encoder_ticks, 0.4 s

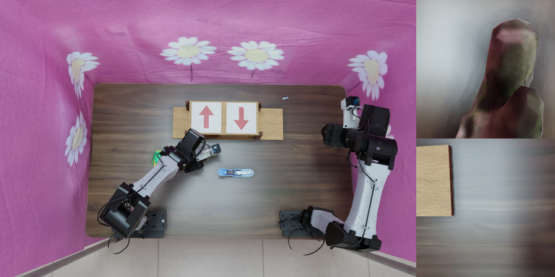R joints -12 81 94 -84 -11 -5, 283 -335 269, 35 13 -93, -5 -99 -16, 66. L joints -37 94 49 -30 11 37, 234 94 22, 10 -31 -95, -97 -26 -1, 42. Camera 82 57 1314, 17 0 -99, 0 -100 0
1915,2971,3120,1091,1921,1986,66,1626,3113,2602,1711,2177,2464,42

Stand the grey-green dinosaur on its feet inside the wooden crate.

1950,3040,3062,1108,1746,2106,65,1625,3109,2610,1700,2177,2463,0
